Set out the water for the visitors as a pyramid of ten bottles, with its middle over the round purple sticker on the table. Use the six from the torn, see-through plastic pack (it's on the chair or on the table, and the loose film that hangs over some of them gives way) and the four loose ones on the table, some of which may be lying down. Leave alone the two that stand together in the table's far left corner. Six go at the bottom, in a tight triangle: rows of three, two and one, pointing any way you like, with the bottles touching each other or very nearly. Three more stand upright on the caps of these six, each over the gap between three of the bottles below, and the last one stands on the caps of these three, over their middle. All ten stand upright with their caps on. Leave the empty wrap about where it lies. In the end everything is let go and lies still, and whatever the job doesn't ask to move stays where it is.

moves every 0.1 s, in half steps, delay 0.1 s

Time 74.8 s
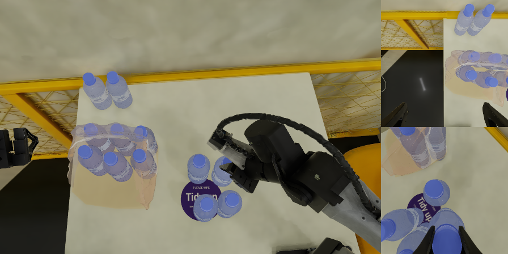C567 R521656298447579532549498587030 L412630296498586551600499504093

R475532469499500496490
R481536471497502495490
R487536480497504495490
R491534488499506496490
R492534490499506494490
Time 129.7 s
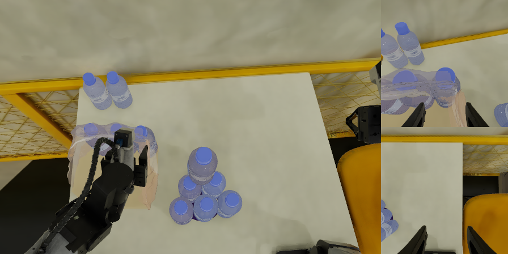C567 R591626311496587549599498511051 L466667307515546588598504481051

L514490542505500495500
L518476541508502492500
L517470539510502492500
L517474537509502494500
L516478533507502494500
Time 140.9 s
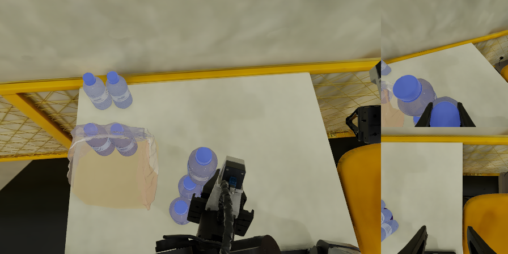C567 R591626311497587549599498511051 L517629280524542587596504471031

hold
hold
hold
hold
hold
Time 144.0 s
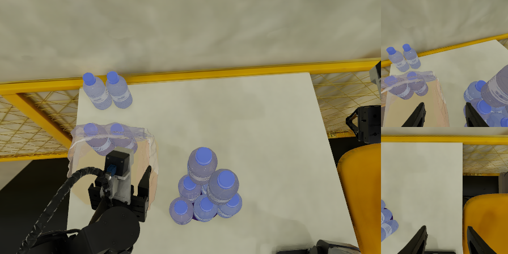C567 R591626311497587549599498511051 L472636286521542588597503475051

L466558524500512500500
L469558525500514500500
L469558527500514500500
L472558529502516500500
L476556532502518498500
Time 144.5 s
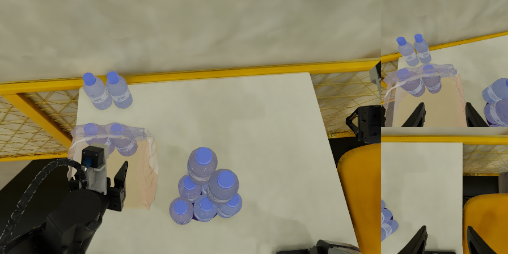C567 R591626311497587549599498511051 L458648292517544588598504479051

L479556533502518498500
L499532523503520497500
L508528527505520497500
L511526530507518496500
L502534534506514499500
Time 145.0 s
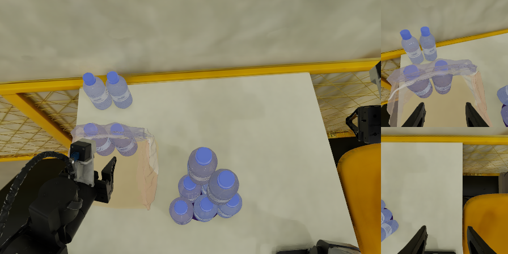C567 R591626311497587549599498511051 L449656297519545588597503478051

L508526525504514499500
L516514525506514499500
L520508526507512496500
L518512527505510497500
L515518523503510497500
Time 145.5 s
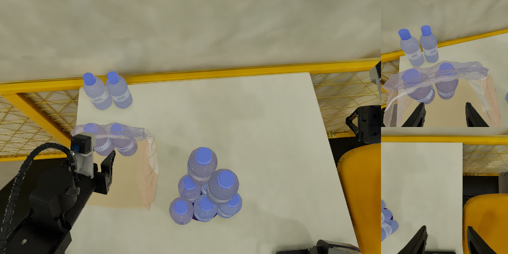C567 R591626311497587549599498511051 L448660302520544587597503476051

L513514520503508497500
L513514520504508499500
L514510517504508499500
L512512518504508499500
L511510512503508497500
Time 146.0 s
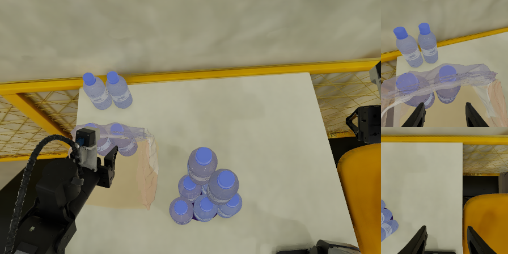C567 R591626311497587549599498511051 L448663306520546587597504475051

L512506508503508497500
L513504503503508497500
L513508501504508499500
L513508501502506500500
L513508501502506500500
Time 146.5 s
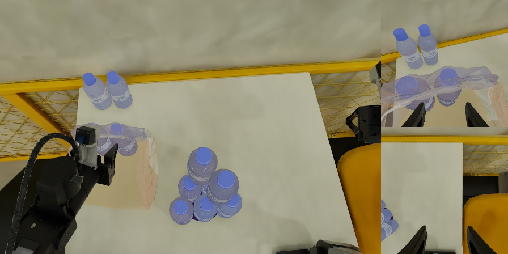C567 R591626311497587549599498511051 L448663307521544587597503475051

L510508500
L508506500
L506502499
L504500499
hold
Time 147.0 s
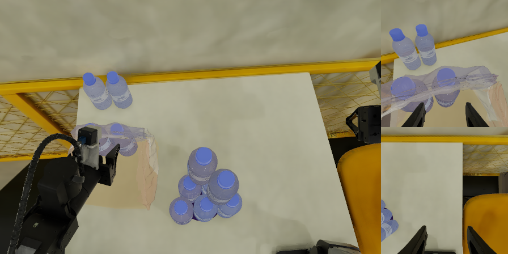C567 R591626311497587549599498511051 L449664308523544587596503473051

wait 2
L502504510
L506508519
L512512536
L514508544502502498500
L514494542505502497500
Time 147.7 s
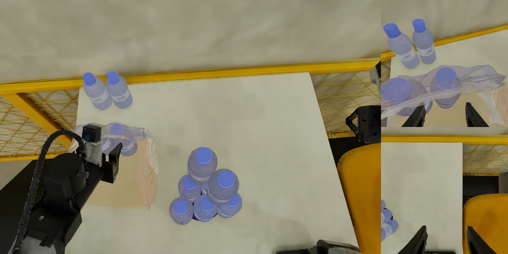C567 R591626311497587549599498511051 L450669310523547585596503473051

L514478542509502496500
L514466542513500495500
L511468541512500497500
L510474535510500498500
L507476533508500498500
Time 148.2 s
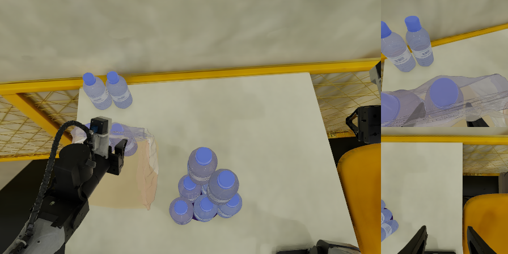C567 R591626311497587549599498511051 L452671315524547585596503472051

L507476531508500498500
L507476531508500498500
L509478529508500498500
L507476523507500496500
L504476518507500496500
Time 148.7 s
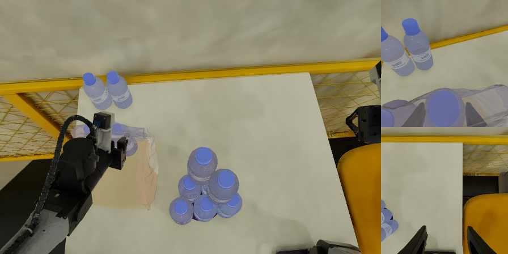C567 R591626311497587549599498511051 L453672319524547585596503472051

L503474514508500498500
L503476514506500499500
L503478512
L503478512
L502482510
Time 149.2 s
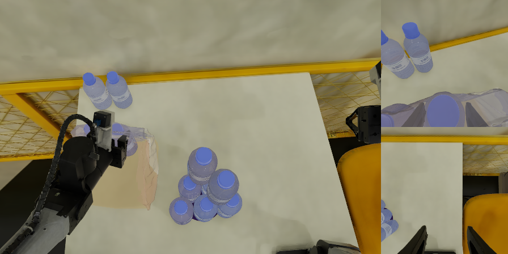C567 R591626311497587549599498511051 L453670320524545586596503471051

L501492506
hold
hold
hold
hold
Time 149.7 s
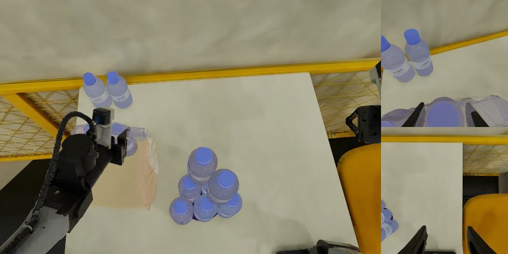C567 R591626311497587549599498511051 L454669321525544586596503471051

hold
L500502498500498500460
L500502498500498500460
L498502498500500500467
L498502498500500498471
L500502498500500498470
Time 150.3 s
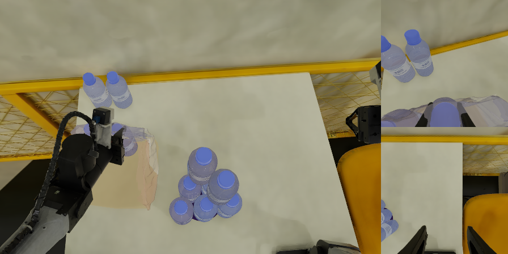C567 R591626311497587549599498511051 L453669321524544587596503472030

L502502498500500500470
L503486505505500497490
L503468512511500495490
L503450503515500495490
L505434495519500494490
L509422469519502494490
L513414448519502494490
L525412437517504492490
L528424434513504493490
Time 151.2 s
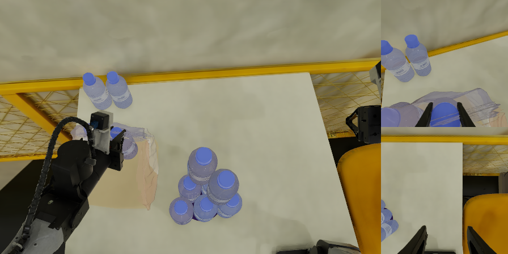C567 R591626311497587549599498511051 L455662315527541587595503469030

L533436437507506494490
L534438441503508495490
L533424445505510495490
L530402452508512492490
L527386455514516491490
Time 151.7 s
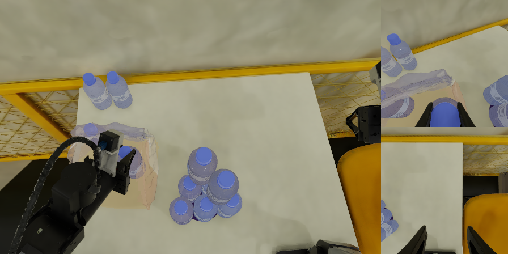C567 R591626311497587549599498511051 L464657301536545582591503458030

L527382455514518491490
L532388452512522491490
L540394450511526493490
L544396449509528494490
L544396449511530493490
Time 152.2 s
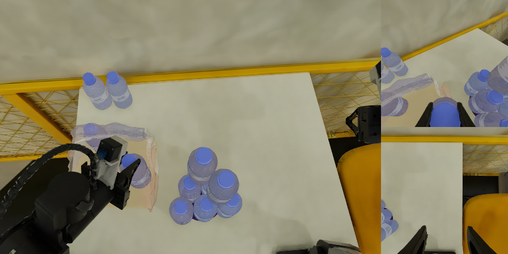C567 R591626311497587549599498511051 L470643291547545576585502447030

L544394449511530493490
L544398451511532493490
L548402450509532494490
L550404450509532494490
L556410450509534494490
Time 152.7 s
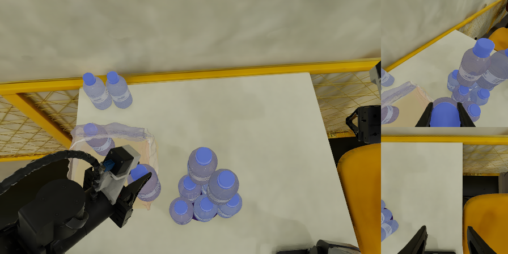C567 R591626311497587549599498511051 L479629281561546565572502431030

L561414451509534494490
L542432468508524492490
L544448478508520492490
L546458486510516490490
L551460490510516490490
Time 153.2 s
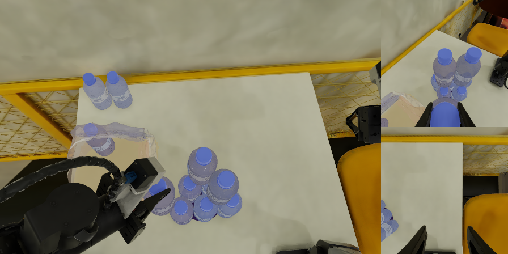C567 R591626311497587549599498511051 L489624274570550552559502419030

L540452495513512487490
L534446507514506482490
L531440511518504480490
L536440512517504478490
L534442515517502478490
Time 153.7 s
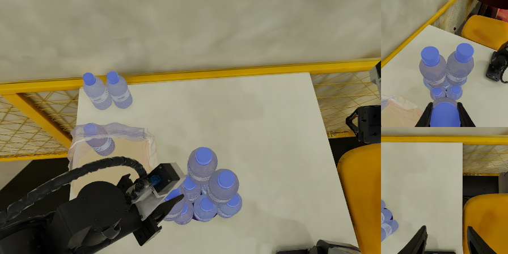C567 R591626311497587549599498511051 L495627273571554546554502416030

L532442513517502478490
L532446513516502480490
L530450514516502480490
L530452516514502480490
L523448513514500480490
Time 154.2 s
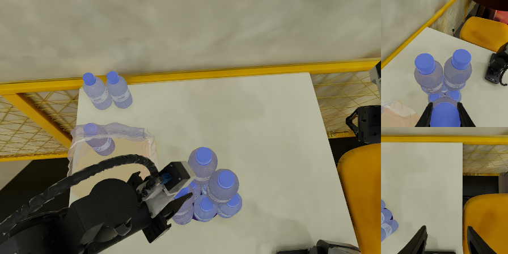C567 R591626311497587549599498511051 L498628274572553545552502415030

L519448510514500480490
L516446509514500480490
L514446509514500480490
L514446509514500480490
L514446507514500480490
L512450508514500482490
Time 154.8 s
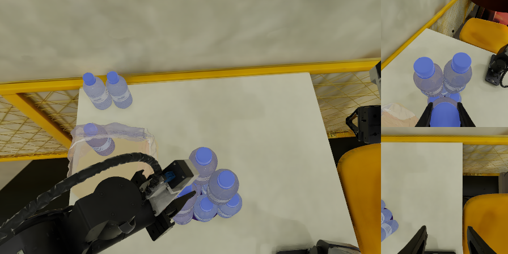C567 R591626311497587549599498511051 L500627274573552545552502415030

L510456506511500485490
L503464505510498488490
L500472502506498492490
L498478500505498495490
L498486500
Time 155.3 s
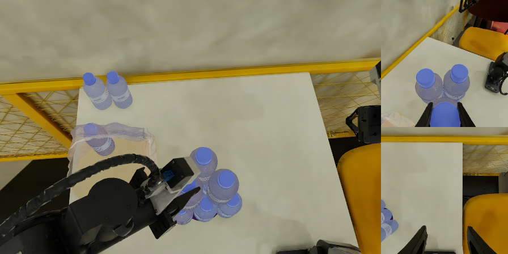C567 R591626311497587549599498511051 L502623275575545548552503415030

L498494500
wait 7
L502508502
L507514503
L511526504
L515534505498502500490
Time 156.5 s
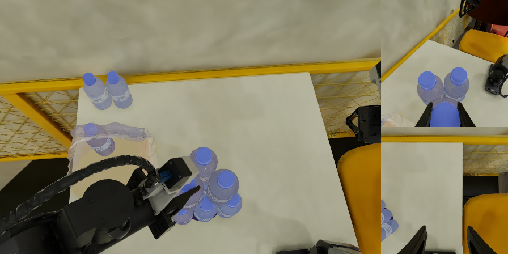C567 R591626311497587549599498511051 L502621275576543549553503415030

L516538507
L513542505
L513540503
L513540503
L511542504
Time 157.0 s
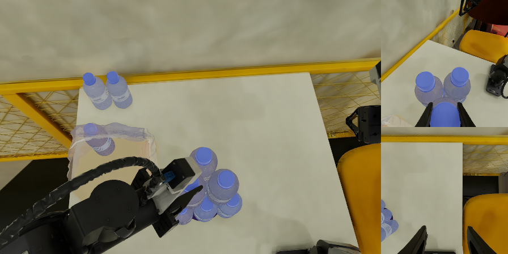C567 R591626311497587549599498511051 L503624276576543549553503415030

L511542504
L511538502
L510530500
L508524500
L508522500
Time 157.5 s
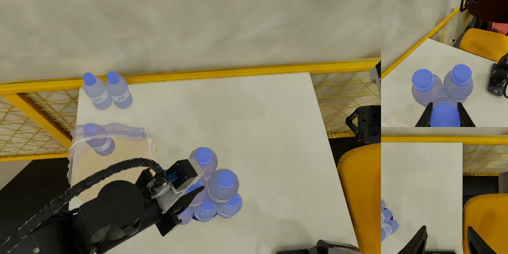C567 R591626311497587549599498511051 L504627276576543549553503415030

L506524499
L506526499
L504522499
L504514499
L504506499
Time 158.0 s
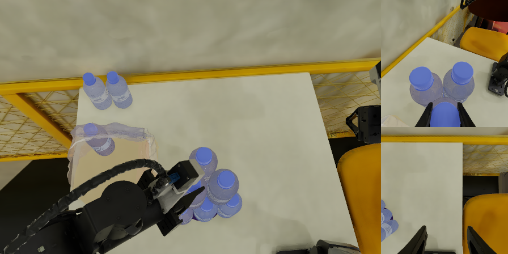C567 R591626311497587549599498511051 L504629277576543549553503415030

L504504499
L502506500
L502506500
L500504500
hold
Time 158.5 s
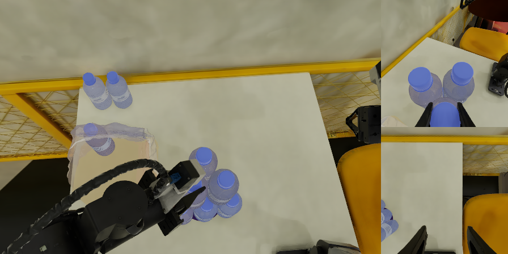C567 R591626311497587549599498511051 L504629277576543548552503415030

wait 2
L500502500500500500522
L500502500500500500522
L500502500500500502520
L493518495495500507500
L490524494494500510500
L490524494494500510500
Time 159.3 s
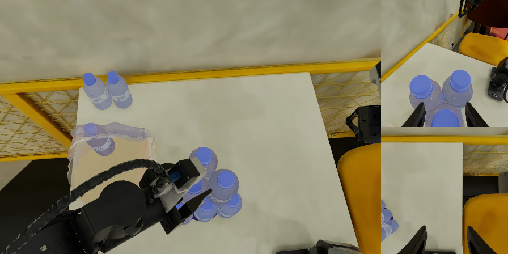C567 R591626311497587549599498511051 L506627277578539549552503415051

L486512491494500510500
L481498490495500507500
L474476483
L465454479500498500500
L449446473502492498500
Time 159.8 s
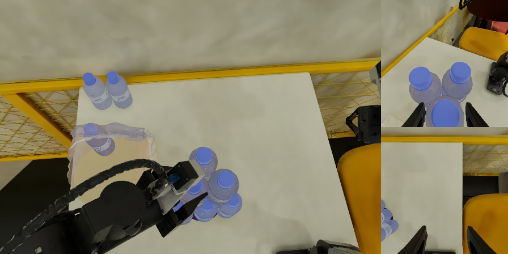C567 R591626311497587549599498511051 L503627275576543548552503415051

L434454472502486498500
L420484481500478500500
L411512496500470502500
L411538514498464502500
L415564525497464507500
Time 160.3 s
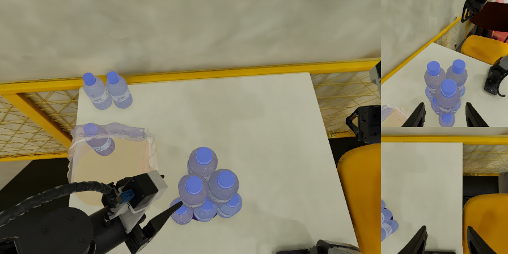C567 R591626311497587549599498511051 L491618270575537555558502419051

L422572536495462507500
L425570541497462507500
L429566541499464504500
L429558541500464502500
L429548541504466499500
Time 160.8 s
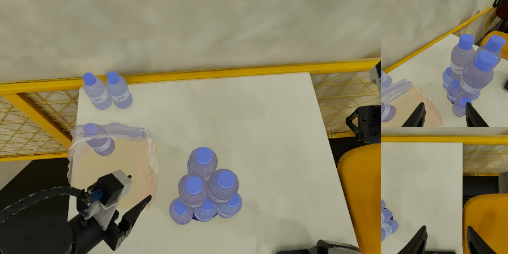C567 R591626311497587549599498511051 L476631274561540568573503432051

L430544543505466497500
L432544542505468497500
L435544539505470497500
L439542538508472498500
L441540540508474498500
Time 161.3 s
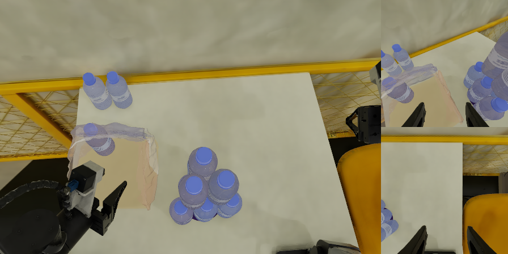C567 R591626311497587549599498511051 L460641282543539581588502452051

L442540542508476500500
L442538542510478500500
L444538543510478500500
L446536543510480500500
L449532546512480499500
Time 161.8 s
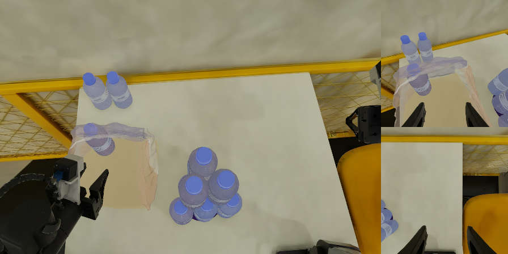C567 R591626311497587549599498511051 L447652289526539589596502471051

L448534551513478501500
L470522538511488502500
L472516541511488502500
L475506543513490501500
L469512546511488502500
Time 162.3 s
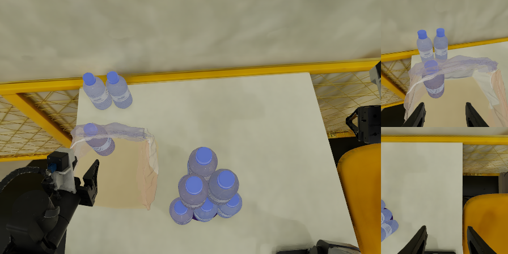C567 R591626311497587549599498511051 L439659296515536592599502484051

L478510532509492502500
L486504530509496502500
L492498528509498502500
L493504530507498503500
L494508526505498503500
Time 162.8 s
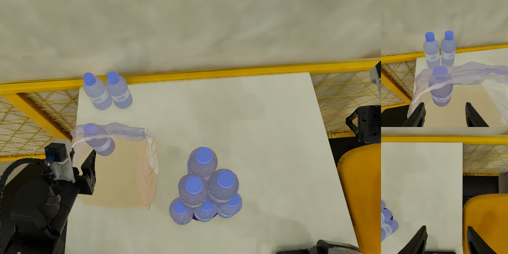C567 R591626311497587549599498511051 L435661302510534593599502488051

L493506522507498503500
L492504520507496503500
L492506520505496503500
L490508519503496503500
L491506514
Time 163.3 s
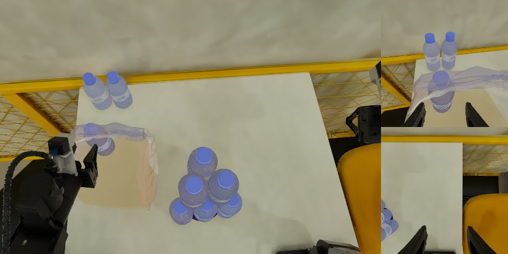C567 R591626311497587549599498511051 L436663306510533594599502489051

L492502508
L491500504
L490498502505498503500
L490500502
L490500502
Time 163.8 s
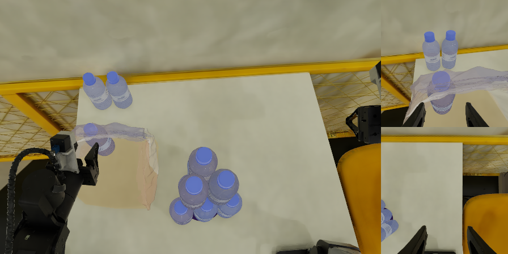C567 R591626311497587549599498511051 L435664307510534594599502489051

L494502501
hold
hold
L498504498
hold
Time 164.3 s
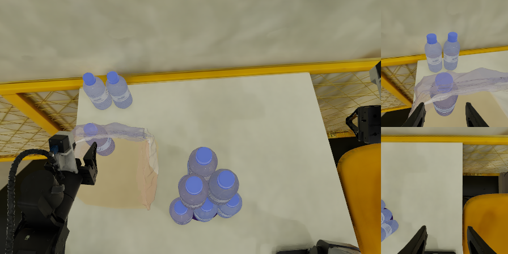C567 R591626311497587549599498511051 L434663308509532594599503490051

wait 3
L502504510
L502508520
L503510538
L504510546
L504496544
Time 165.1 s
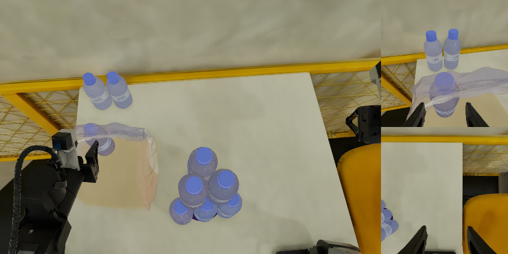C567 R591626311497587549599498511051 L434668310508535593599503490051

L503480542510498500500
L503460542516498498500
L505464542514498499500
L504472536510500500500
L504474534510500498500
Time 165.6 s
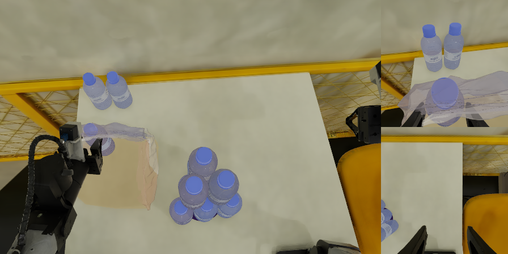C567 R591626311497587549599498511051 L435671316508536593599503490051

L505476532508500498500
L505478532508500498500
L505478530508500498500
L505476523508500498500
L504476518508500498500
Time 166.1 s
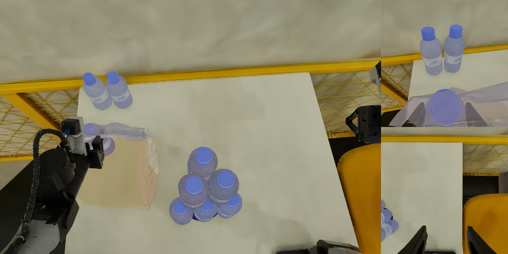C567 R591626311497587549599498511051 L435672319508536593599503490051

L503474514508500498500
L503476514506500499500
L503478514
L505480511
L504484509
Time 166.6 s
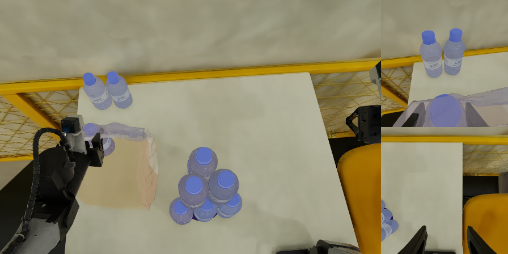C567 R591626311497587549599498511051 L435670320508534594599503490051

L503496503
hold
hold
hold
hold
L498500500500498500460
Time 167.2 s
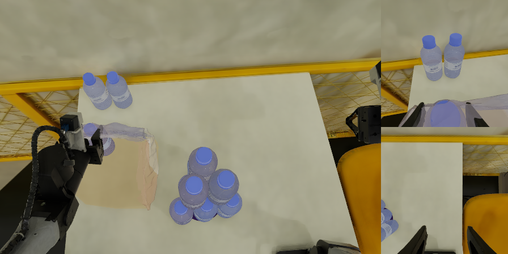C567 R591626311497587549599498511051 L435668321508533594599503490051

L498500500500498500460
L500500500500498500467
L500500500500498500470
L498500500500500500470
L498500500500500500470
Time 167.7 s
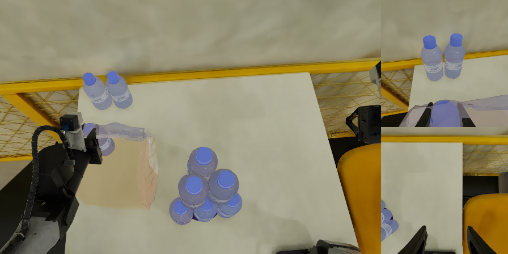C567 R591626311497587549599498511051 L435668321508533594600503491030

L499484506506500499490
L503468512512500499490
L501450504518500498490
L500432498522500499490
L502422473520502498490
L505414450520504498490
L516410433520508498490
L524424427514512499490
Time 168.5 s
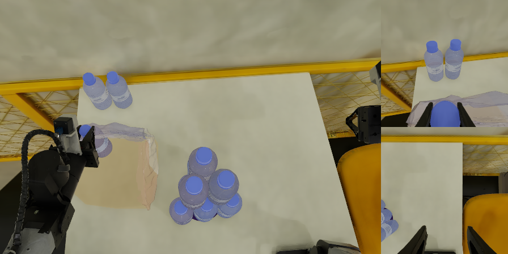C567 R591626311497587549599498511051 L435661317508529595600503491030

L533444429506516499490
L538456432500520500490
L545446445500522500490
L551424454504524499490
L554398467510524498490
